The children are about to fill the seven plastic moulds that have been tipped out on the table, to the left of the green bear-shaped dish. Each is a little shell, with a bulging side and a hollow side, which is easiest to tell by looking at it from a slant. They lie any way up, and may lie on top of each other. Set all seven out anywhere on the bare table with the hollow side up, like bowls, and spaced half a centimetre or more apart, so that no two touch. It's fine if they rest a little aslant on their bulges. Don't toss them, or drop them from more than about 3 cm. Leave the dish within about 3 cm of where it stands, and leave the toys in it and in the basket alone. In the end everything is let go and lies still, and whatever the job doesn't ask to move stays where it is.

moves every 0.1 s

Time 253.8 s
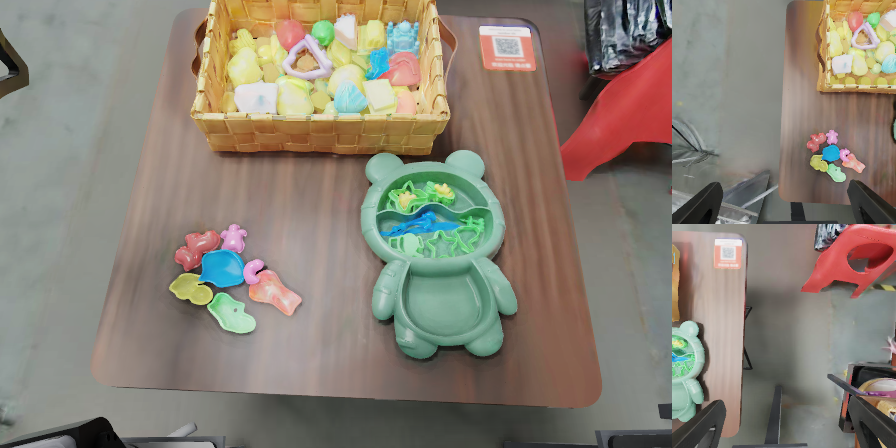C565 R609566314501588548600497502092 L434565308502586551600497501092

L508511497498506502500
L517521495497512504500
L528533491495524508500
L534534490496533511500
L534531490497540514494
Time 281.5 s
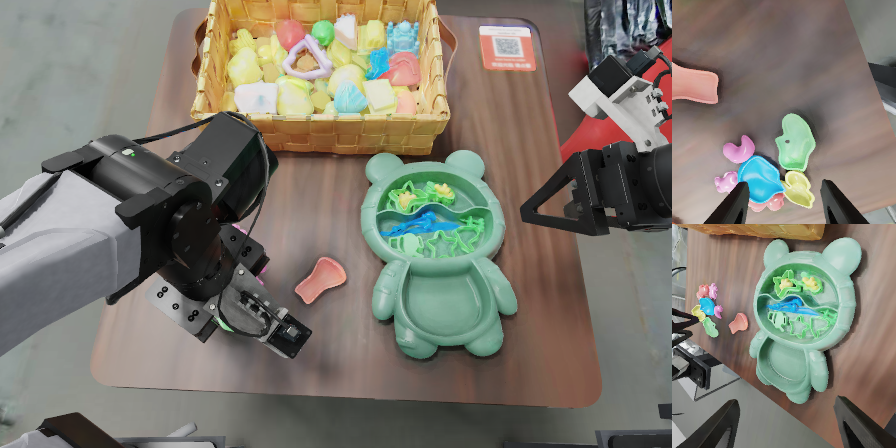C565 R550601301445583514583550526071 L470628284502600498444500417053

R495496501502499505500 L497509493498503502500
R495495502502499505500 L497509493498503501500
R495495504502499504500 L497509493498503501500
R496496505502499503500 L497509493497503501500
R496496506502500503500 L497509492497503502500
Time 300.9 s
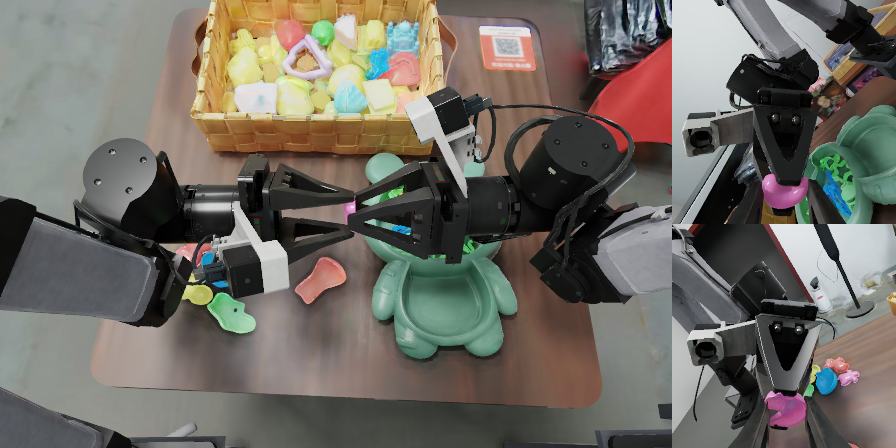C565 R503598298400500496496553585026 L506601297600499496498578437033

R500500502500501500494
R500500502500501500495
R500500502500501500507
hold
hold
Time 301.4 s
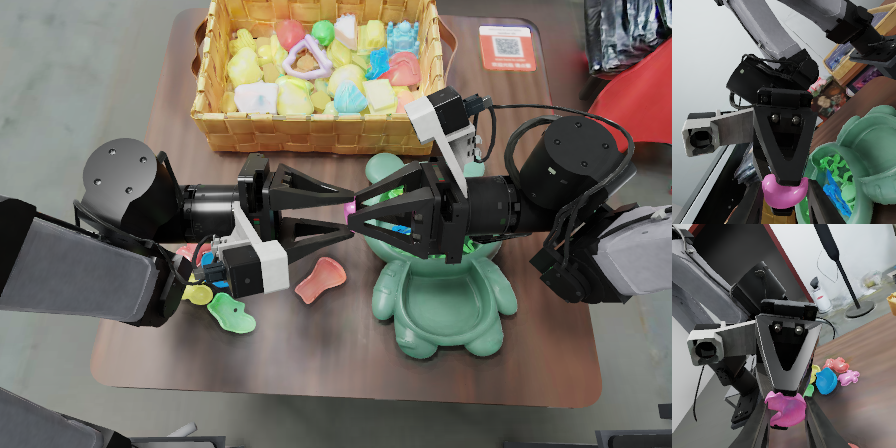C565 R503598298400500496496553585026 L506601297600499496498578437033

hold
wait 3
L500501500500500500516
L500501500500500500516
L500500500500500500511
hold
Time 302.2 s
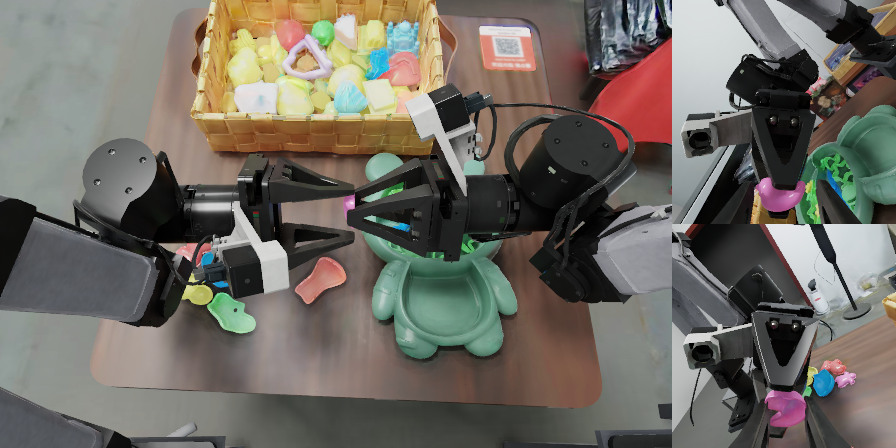C565 R503597299400500497498552585026 L506601297600499496499578437046

R501501498
R500501498
R500501498
R500501498
R501501498 L485501500498497501500
R501501498 L470502500496495501500
R505508490498500498500 L453505500486484504500
R511515483496500496500 L444512498475475507500
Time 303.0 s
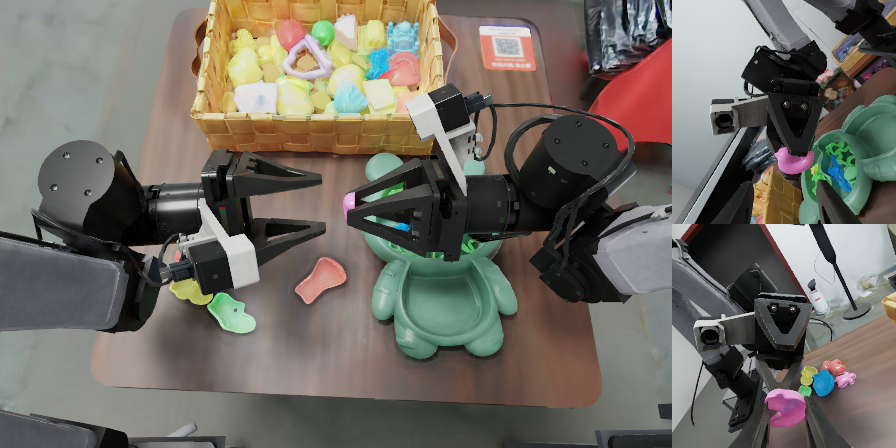C565 R503597299400500497498552585026 L498599299600499503503578437047

R508523476486504487500 L447515495467469509500
R503525471477506478500 L450525497460465511500
R497521472473509469500 L451542500449461513507
R498527475470511462500 L447549501442455515507
R500538481470513453500 L441545500441451519509
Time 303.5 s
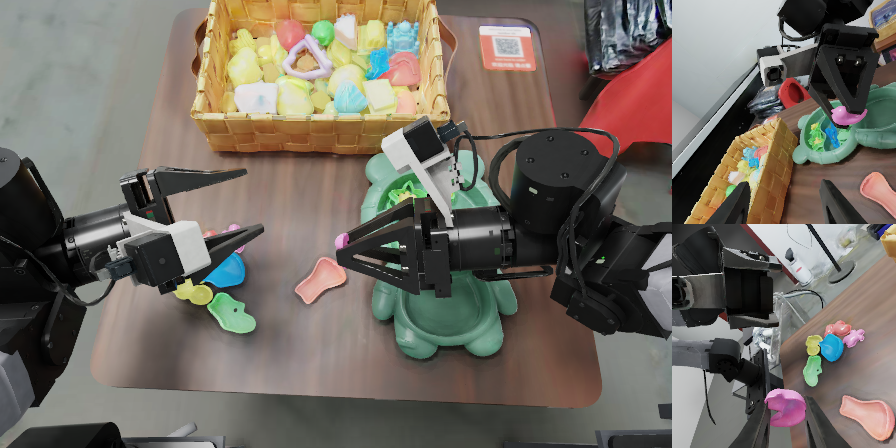C565 R499602290403526501519568571026 L481596299591513539524559423053

R503546482471514447500 L438540497441449523507
R510549480475513442500 L436541491439450526509
R516549476478511439500 L435545485436451528506
R521554476483509436500 L435548481436455529507
R527559474486507433500 L437547477438460529505
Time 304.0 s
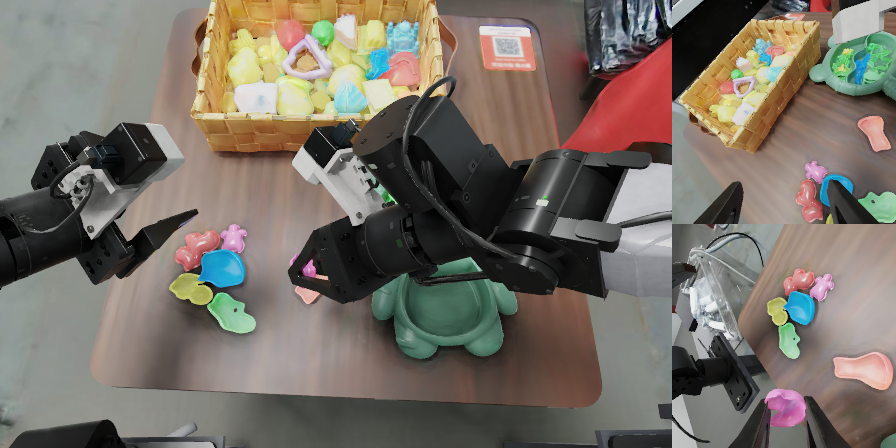C565 R489611287434575501564556553026 L461598303553560560557528422063

R534558473491504435500 L438548475441466528500
R538550474495501438500 L440540473445471527500
R540544477498500446500 L442529473451477525500
R539539480500499453500 L444521473456481523500
R539537484499500466500 L447517474462486520500
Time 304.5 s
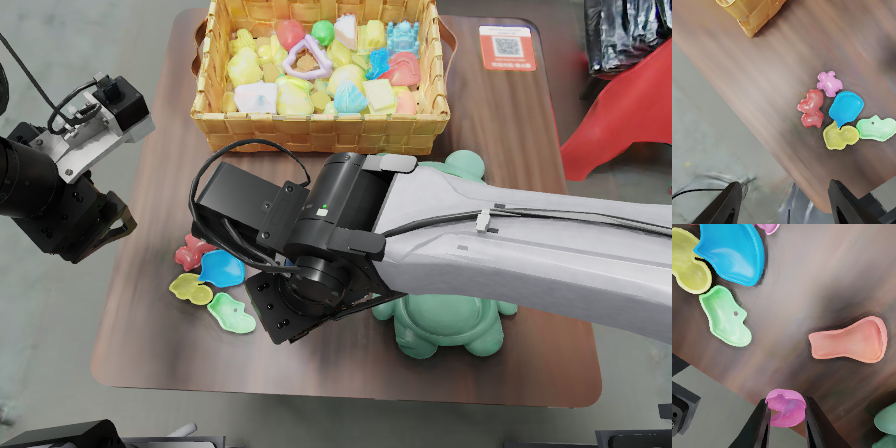C565 R488630281484599501584513553026 L442607302516595526576505435064

R537535489498501475500 L450515473466489517500
R533526493498501483500 L465511474474494511500
R528522494498501487500 L480507477482497507500
R527521492497501488500 L491505479487500504500
R524522493497501490500 L495504481489501502500
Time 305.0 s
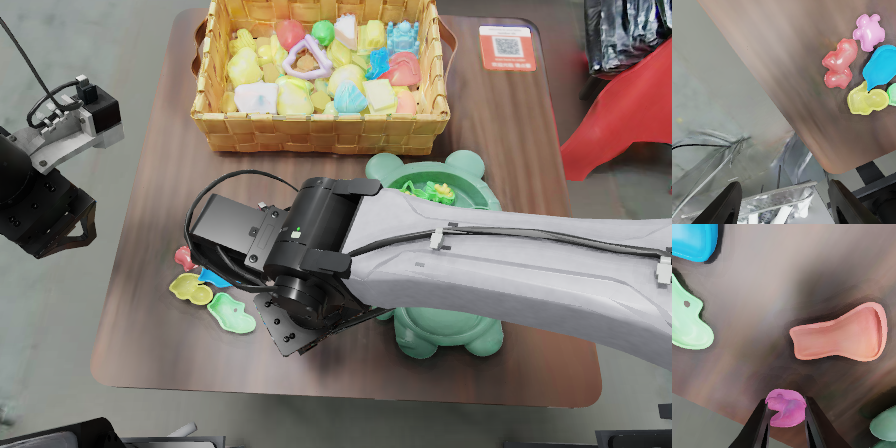C565 R492636280494600501585504553026 L432610299504600509581502441064

R521521493497501491500 L496503484491501501500
R519520494497501492500 L497503485491501501500
R517518495498501492500 L497503486491501501500
R518517495498501492500 L497503486491501501500
R518515494498501492516 L497503486492501501500
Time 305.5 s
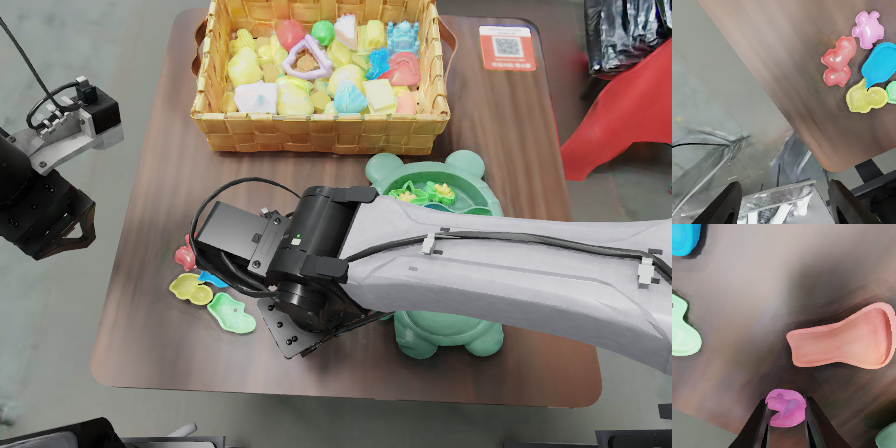C565 R492639280494600502585504553029 L432609299504600508581502441064

R519514494497501492516 L497504486492501501500
R519513494497501492510 L497504486492501501500
R519513494497501492500 L497504486492501501500
R519513494497501492500 L497504486492501500500
R519513493497501492500 L497504486492501500500
